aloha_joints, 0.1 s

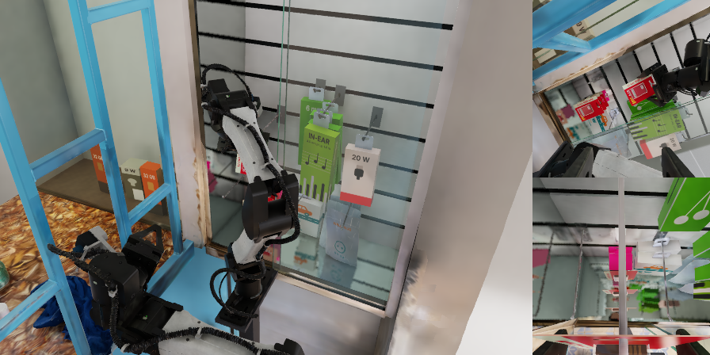R joints -43 56 80 -81 32 38, 78 -365 327, -2 -70 -71, -100 2 1, 79. L joints 1 16 20 4 77 -71, 122 9 299, 25 -97 3, -44 -8 89, 53. Camera -343 515 847, 33 -78 -53, -92 -39 0
[0.019, 0.285, 0.351, 0.068, 1.340, -1.234, 0.56, -0.755, 0.977, 1.399, -1.409, 0.553, 0.656, 0.84]

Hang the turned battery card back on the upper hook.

[0.019, 0.285, 0.351, 0.068, 1.340, -1.234, 0.57, -0.775, 0.940, 1.329, -1.277, 0.566, 0.601, 0.73]
